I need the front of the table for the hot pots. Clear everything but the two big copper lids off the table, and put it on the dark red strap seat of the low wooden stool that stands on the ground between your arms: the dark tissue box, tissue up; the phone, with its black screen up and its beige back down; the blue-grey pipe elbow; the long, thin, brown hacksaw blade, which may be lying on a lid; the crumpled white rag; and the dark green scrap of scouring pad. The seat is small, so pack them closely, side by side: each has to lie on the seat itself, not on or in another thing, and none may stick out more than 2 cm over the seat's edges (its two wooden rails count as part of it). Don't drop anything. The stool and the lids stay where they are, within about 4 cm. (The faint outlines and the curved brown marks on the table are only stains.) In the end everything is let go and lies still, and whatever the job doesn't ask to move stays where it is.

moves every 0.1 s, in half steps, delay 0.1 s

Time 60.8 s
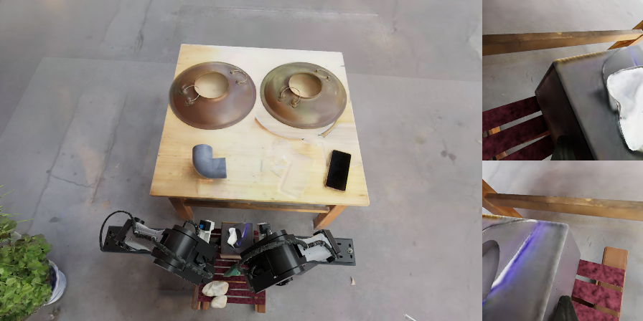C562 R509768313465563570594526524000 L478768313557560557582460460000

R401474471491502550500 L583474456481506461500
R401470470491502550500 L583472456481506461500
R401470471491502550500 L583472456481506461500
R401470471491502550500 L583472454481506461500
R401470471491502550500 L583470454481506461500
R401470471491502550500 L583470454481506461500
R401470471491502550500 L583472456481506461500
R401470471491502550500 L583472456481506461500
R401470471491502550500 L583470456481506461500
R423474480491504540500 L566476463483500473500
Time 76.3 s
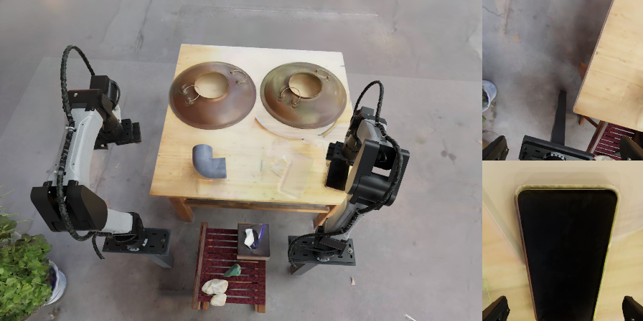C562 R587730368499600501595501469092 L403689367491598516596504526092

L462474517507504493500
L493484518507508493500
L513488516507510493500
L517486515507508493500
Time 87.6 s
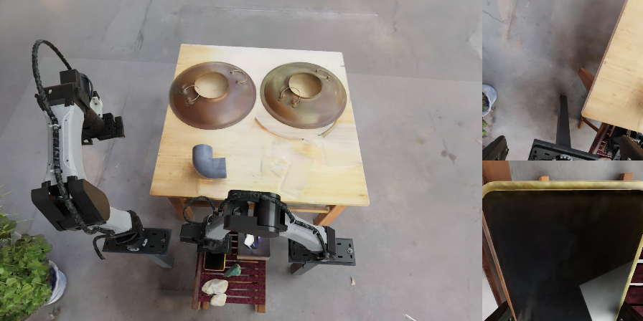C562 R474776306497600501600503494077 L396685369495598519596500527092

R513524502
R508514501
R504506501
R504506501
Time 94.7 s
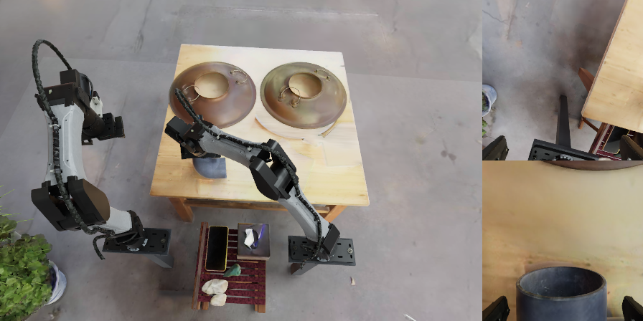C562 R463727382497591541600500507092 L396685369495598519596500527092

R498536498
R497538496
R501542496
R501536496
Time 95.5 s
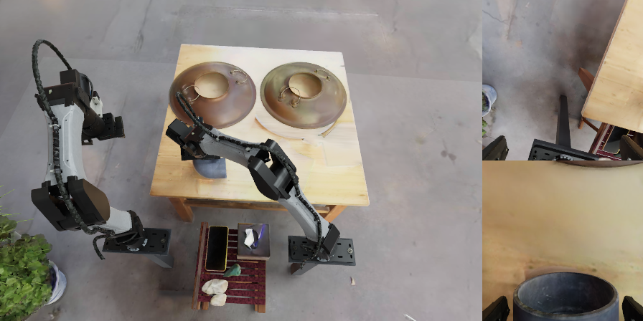C562 R462730383496591542600501507092 L396685369495598519596500527092

R503528493497502496463
R503528495497502496479
R503528495497502496482
R505526495497502496482
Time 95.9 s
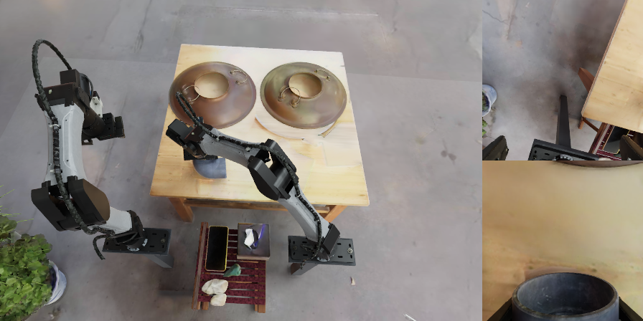C562 R462730383496591542600502506074 L396685369495598519596500527092

R506526497497502496482
R506526497
R506526497
R506526497
R506526497
R506526497
R505526495
R503526495
R505526495
R505494495
R507464493
R514446457495488495490
R518430421493474493490
R523434382491458496490
R519432358490446500490
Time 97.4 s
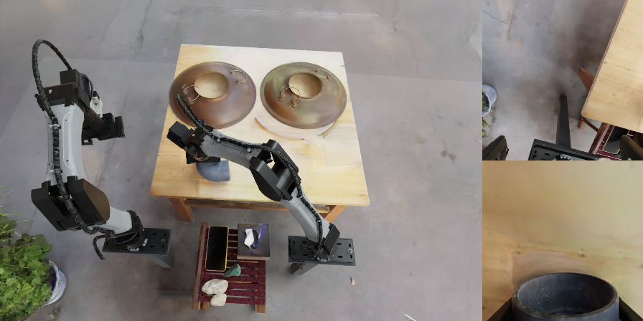C562 R466729377500592538599497510074 L396685369495598519596500527092

R514442355491442504490
R509456360493440507490
R508468364493440507490
R507470362493440507490
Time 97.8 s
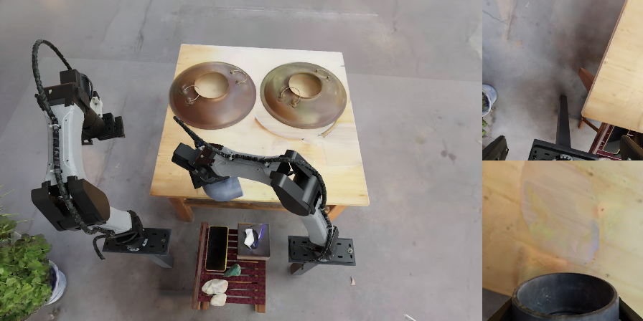C562 R472724353493595532593495535074 L396685369495598519596500527092

R506468365494440509490
R507468362494440511490
R511470362496440511490
R511472360496440511490
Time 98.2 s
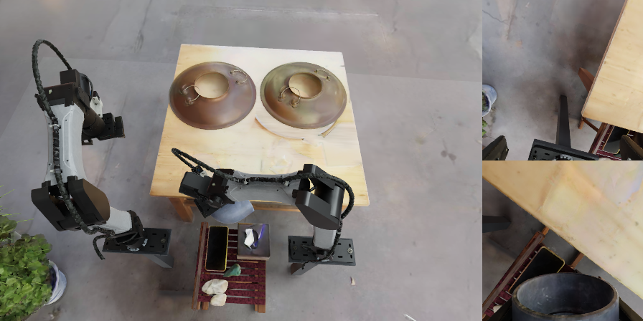C562 R477724331485596525580496560074 L396685369495598519596500527092

R511474360496442513490
R513476361496442513490
R517482363496444513490
R517484363498444513490
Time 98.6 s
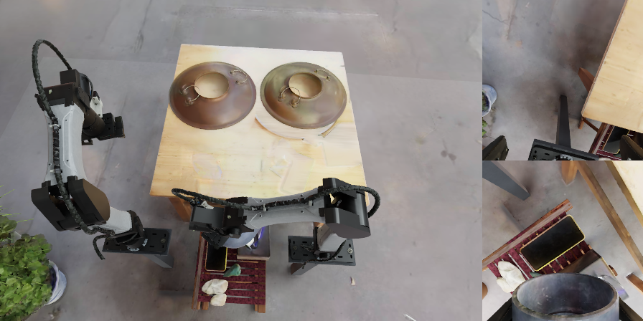C562 R481723308476595518558499581074 L396685369495598519596500527092

R520494364498444513490
R520502368499446514490
R526518375501446516490
R527530381501448518490
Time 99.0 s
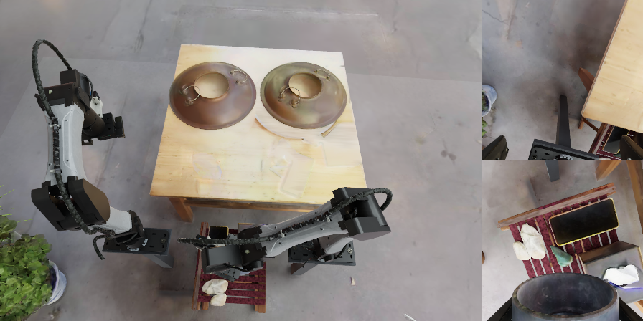C562 R487726287469595510532500595074 L396685369495598519596500527092

R517548403501456518490
R504562424502466520490
R487574452499478518490
R478588469499488516490
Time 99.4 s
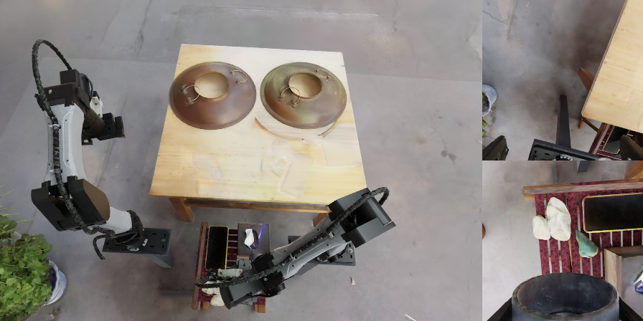C562 R494737272465594504510500599074 L396685369495598519596500527092

R470590481497494515490
R466590480497494517490
R461582477495494517490
R461576477493494518490
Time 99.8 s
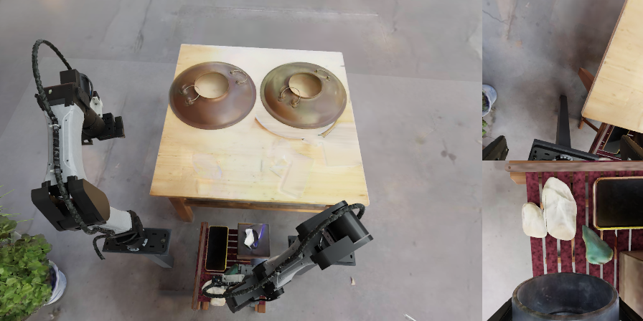C562 R496755272466594505509497600074 L396685369495598519596500527092

R461540477493494518490
R463510478493494518490
R468490480495494515490
R475488484498494511490
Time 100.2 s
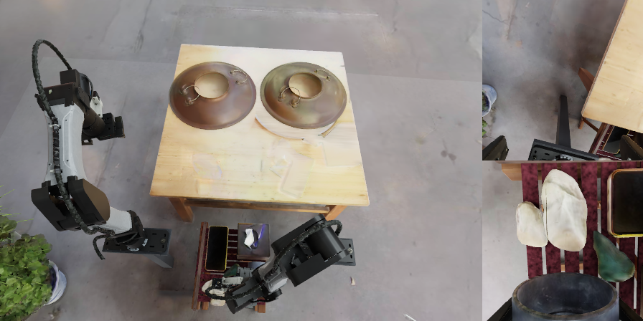C562 R493764271462593503509500600074 L396685369495598519596500527092

R486492490499494506490
R488494492501494504490
R490494492
R493496493
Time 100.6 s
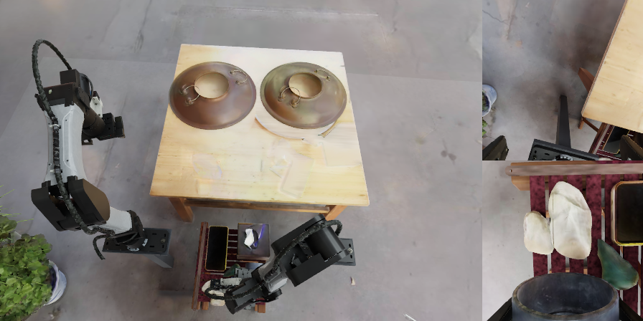C562 R492763270460592502507501600074 L396685369495598519596500527092

R493496495
R493496495
R493496497
R493496497
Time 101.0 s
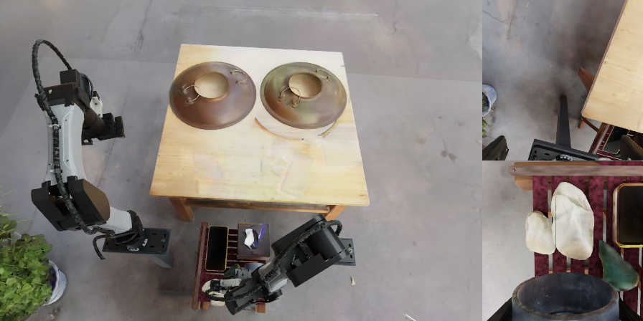C562 R492763270460591502506500600074 L396685369495598519596500527092

R496498499
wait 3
R502510500
R502520500
R504526501
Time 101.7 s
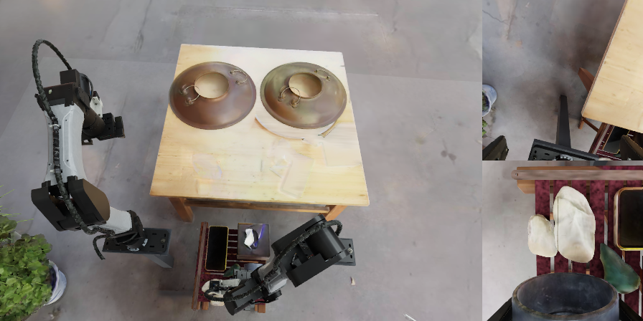C562 R491763269459591502506501600074 L396685369495598519596500527092

R506524501
R506522501
R506522501
R509520502
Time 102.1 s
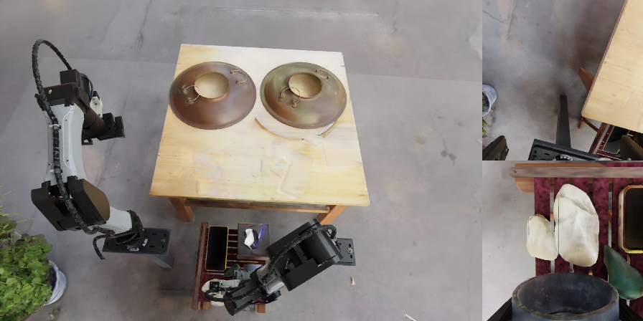C562 R490766269458591501506501600074 L396685369495598519596500527092

R509522504
R509522502
R509522504
R511518504
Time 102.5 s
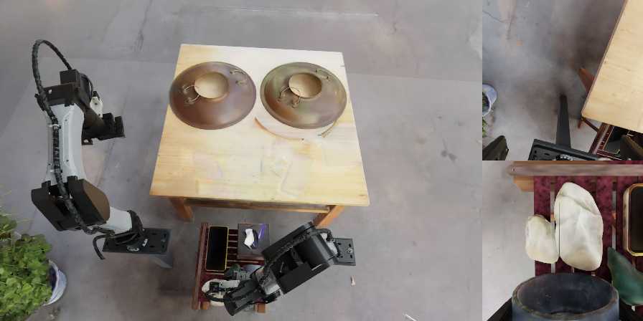C562 R490768269458591501506501600074 L396685369495598519596500527092

R509510504
R509508502
R511508504
R511508504
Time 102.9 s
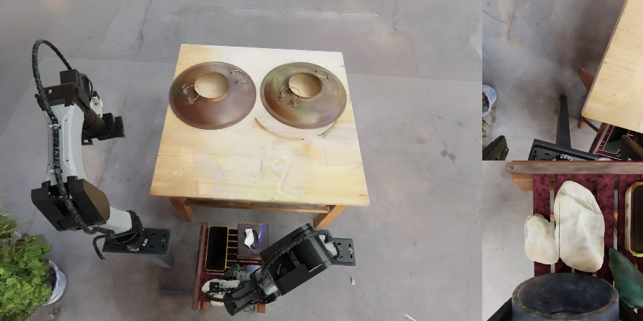C562 R490769269458591501506501600074 L396685369495598519596500527092

R511508506
R511508506
R509506504
R507504503
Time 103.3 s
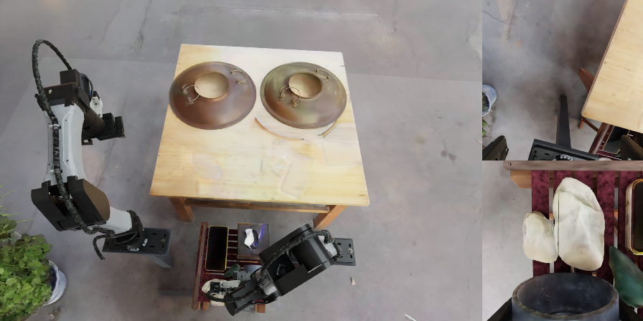C562 R491769269458591501505501600074 L396685369495598519596500527092

R504502501
hold
hold
hold
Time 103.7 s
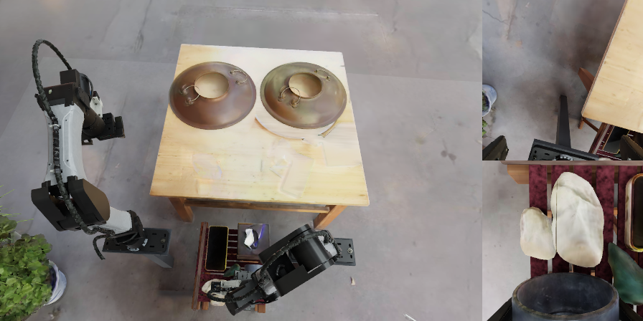C562 R491770269459591502505501600074 L396685369495598519596500527092

hold
R500498500500500500517
R500496500500500500517
R500496500500500500514
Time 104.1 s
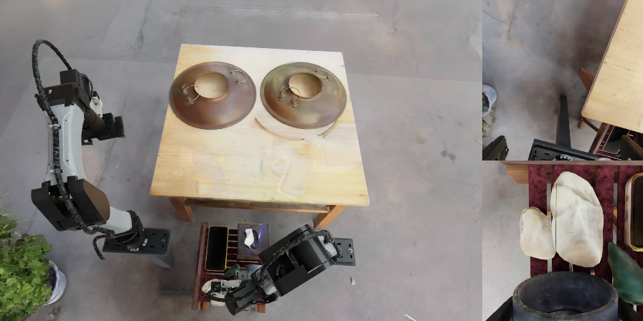C562 R492770269459591502506500600083 L396685369495598519596500527092

hold
R500468498
R500438498
R500396500
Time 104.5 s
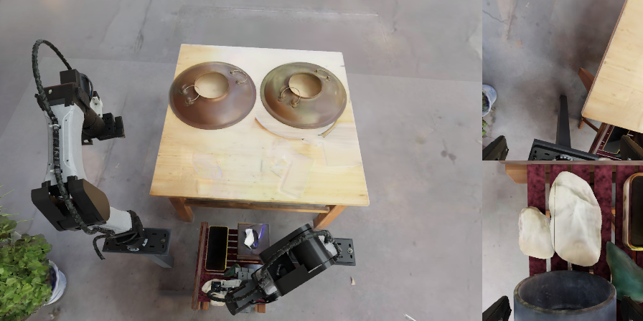C562 R492768270459591502506500600090 L396685369495598519596500527092

R505372503
R520368519502500489500
R534370530505500481500
R549378544505500473500
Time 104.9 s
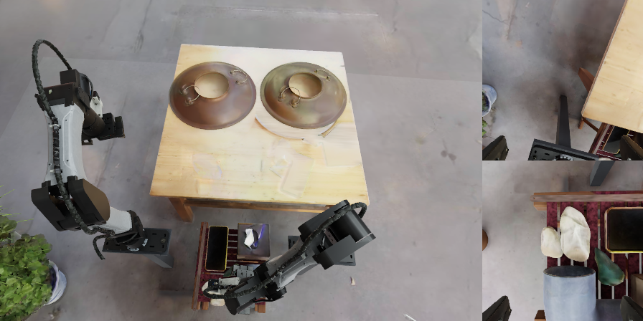C562 R489750268454589500506503600090 L396685369495598519596500527092

R563384553504498469500
R573390564504496465500
R578394571504494465500
R581408585501494463500
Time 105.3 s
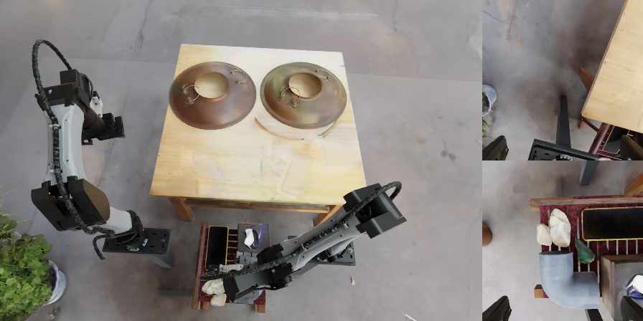C562 R493727276460591501509502600090 L396685369495598519596500527092

R585420596501492463500
R589442608499490464500
R589456610496486466500
R585470610495484470500
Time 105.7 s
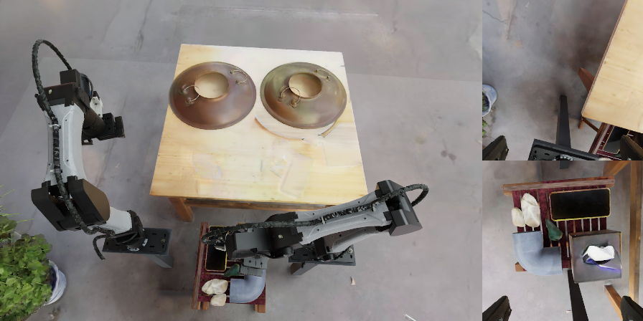C562 R502715294472596505514499599090 L396685369495598519596500527092

R577476608493480475500
R568478603492478479500
R560476603490476481500
R556478604489476484500
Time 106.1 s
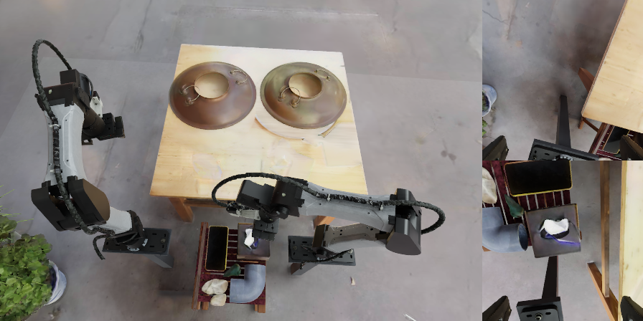C562 R512712314484599506517497599090 L396685369495598519596500527092

R554482604489474484500
R551482602489476486500
R549480601490476488500
R543480588492478489500
